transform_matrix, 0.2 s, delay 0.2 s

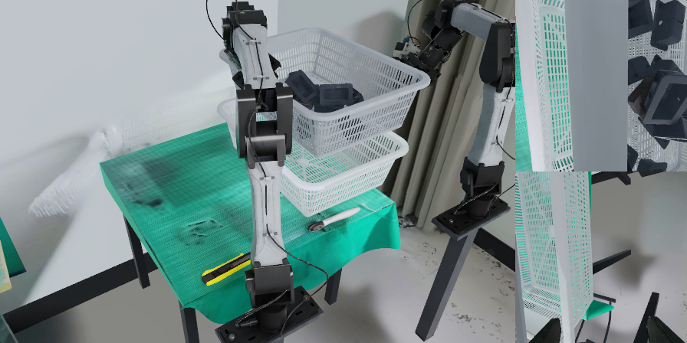R 333 -350 210, 24 48 -84, 0 -87 -49, 67. L 398 76 284, 28 -52 -81, 0 -84 54, 17. Camera -435 606 781, 68 -41 -60, -52 -86 0
right matrix: 0.970 -0.005 0.244 0.333 -0.124 -0.870 0.477 -0.350 0.210 -0.493 -0.844 0.210; gripper: 0.067
left matrix: 0.961 0.003 0.277 0.398 0.152 -0.842 -0.517 0.076 0.231 0.539 -0.810 0.284; gripper: 0.017

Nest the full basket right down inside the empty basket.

right matrix: 0.970 -0.004 0.244 0.333 -0.124 -0.870 0.477 -0.350 0.211 -0.492 -0.844 0.210; gripper: 0.068
left matrix: 0.952 0.005 0.307 0.402 0.163 -0.856 -0.491 0.081 0.261 0.517 -0.815 0.282; gripper: 0.000
